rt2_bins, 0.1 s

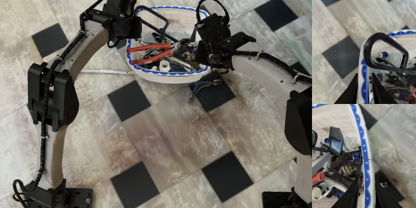R 449 -105 86, 46 9 -89, -17 -97 -18, 28. L 559 142 88, 51 -19 -84, -14 -98 14, 28. Camera -10 3 884, 35 7 -94, 2 -100 -6

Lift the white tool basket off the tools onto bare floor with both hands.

0 128 128 128 128 129 128 209 128 129 129 129 128 128 209
